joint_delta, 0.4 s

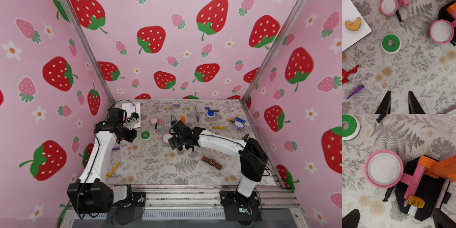R joints 52 104 79 -36 10 18, 303 24 116, 44 26 -86, 50 -86 -1, 95. L joints 2 74 71 -65 14 25, 287 276 203, 39 -23 -89, -45 -89 3, 24. Camera -118 62 886, 63 0 -78, -1 -100 -1

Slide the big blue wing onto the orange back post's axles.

R442372418440525548501 L500500500500500500499
